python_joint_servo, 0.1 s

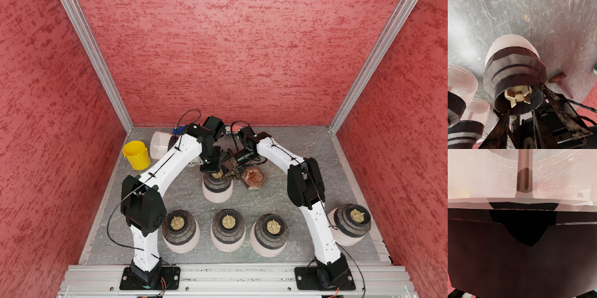R joints 28 140 120 -61 -74 98, 354 74 149, -41 87 -26, -90 -44 -3, 76. L joints -30 109 106 -73 6 -112, 351 81 177, 16 -21 -96, 98 -10 18, 32. Camera -116 59 882, 62 -1 -78, 0 -100 1
right.servo_j([0.482, 2.435, 2.102, -1.057, -1.291, 1.708])
right.gripper.move(0.076)
left.servo_j([-0.523, 1.897, 1.856, -1.268, 0.097, -1.962])
left.gripper.move(0.032)

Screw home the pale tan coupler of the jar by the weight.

right.servo_j([0.485, 2.431, 2.100, -1.073, -1.262, 1.712])
right.gripper.move(0.058)
left.servo_j([-0.521, 1.952, 1.865, -1.277, 0.107, -1.989])
left.gripper.move(0.031)
